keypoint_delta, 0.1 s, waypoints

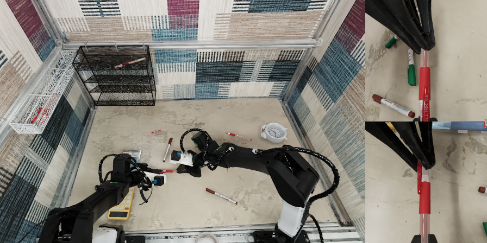R -23 799 378, -74 67 -4, -4 2 100, 8. L -111 800 370, 72 52 45, 2 64 -77, 9. Camera 880, -1 78 63, 100 1 0

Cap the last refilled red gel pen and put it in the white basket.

R491501500499500510499499494 L504500501502494506503505492
